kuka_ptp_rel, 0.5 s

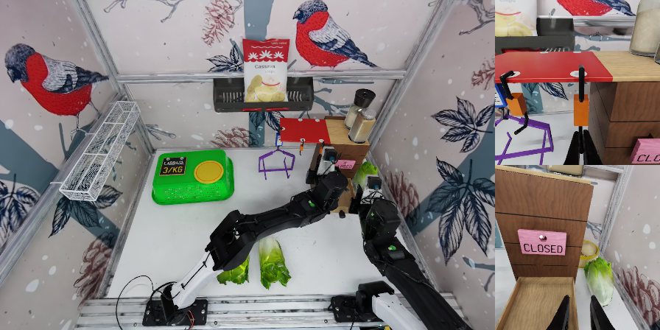R joints 7 43 25 9 20 -4, 314 -325 241, 96 -23 -15, -21 -97 13, 21. L joints -63 135 119 13 -57 -3, 408 -189 287, 99 -10 -3, -10 -99 -1, 3. Camera -130 67 884, 66 0 -75, -2 -100 -1

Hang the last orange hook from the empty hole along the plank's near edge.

R: GRIP(19.7)
L: PTP_REL {A1 -0.05, A2 0.03, A3 0.15, A4 -0.11, A5 -0.05, A6 0.02}
L: GRIP(0.0)
